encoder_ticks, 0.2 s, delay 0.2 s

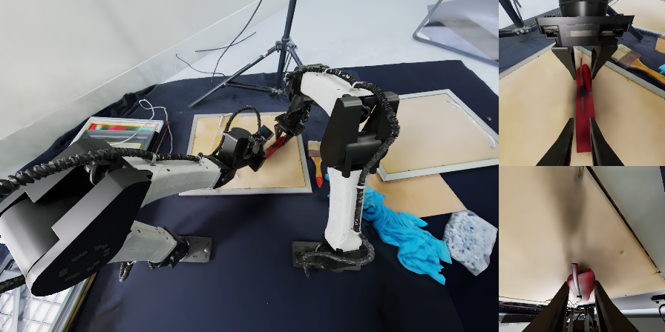R joints 10 138 119 -83 -15 54, 406 -111 39, -24 22 -94, -70 -71 1, 34. L joints -34 99 39 24 11 7, 341 -37 58, 56 -60 -57, -73 -69 1, 23. Camera 60 -4 543, 41 4 -91, 4 -100 -2
2164,3624,3406,1109,1875,2658,34,1661,3179,2496,2326,2171,2123,23

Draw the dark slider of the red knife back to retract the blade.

2164,3624,3406,1109,1875,2658,0,1641,3224,2550,2337,2145,2104,22
